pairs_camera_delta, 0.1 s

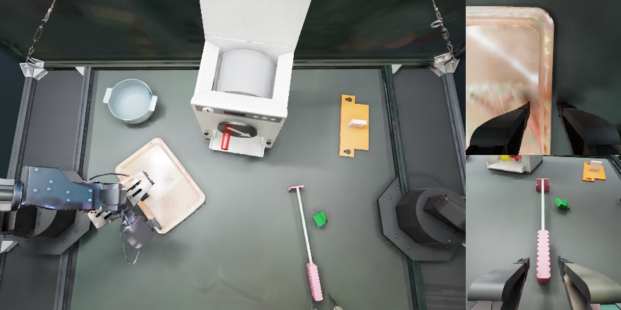R 199 326 593, -11 -72 68, 99 -14 2, 33. L -243 114 680, 4 20 98, -78 62 -10, 32. Camera 703, -1 -22 -98

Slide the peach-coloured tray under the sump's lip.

R: position x=+0 y=+0 z=+0 rotation rx=+0.0 ry=+0.1 rz=-0.1 grip=+1 | L: position x=-6 y=+8 z=+9 rotation rx=-0.5 ry=-1.2 rz=+0.3 grip=-4
